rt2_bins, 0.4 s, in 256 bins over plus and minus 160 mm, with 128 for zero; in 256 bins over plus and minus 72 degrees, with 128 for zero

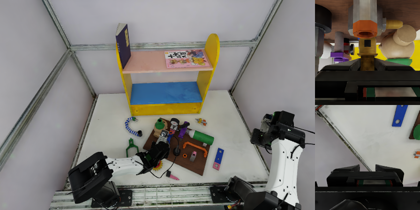R 189 -425 220, 36 -23 -91, 48 87 -3, 32. L 262 19 96, 77 -38 -50, 45 89 1, 20. Camera -118 62 877, 65 -1 -76, -3 -100 -2

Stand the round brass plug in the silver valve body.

0 128 128 128 128 128 128 167 128 128 128 128 128 128 232
